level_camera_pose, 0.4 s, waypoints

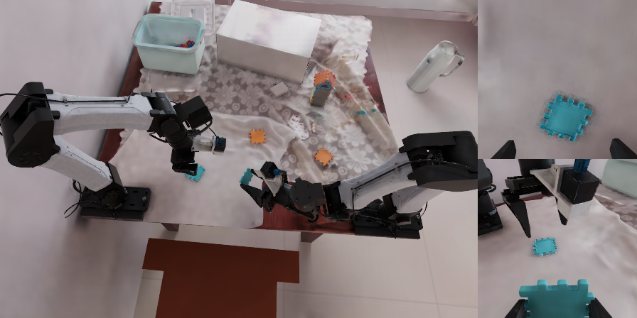R 36 713 293, -82 27 51, 53 4 84, 50. L -126 757 370, 20 98 -6, -2 -5 -100, 79. Camera 819, 1 89 45, 100 -1 0
R509678323418527551553504584050 L469689342520598494498495400079

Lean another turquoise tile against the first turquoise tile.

R511683322418527551553500585043 L468694341501600503463503407080
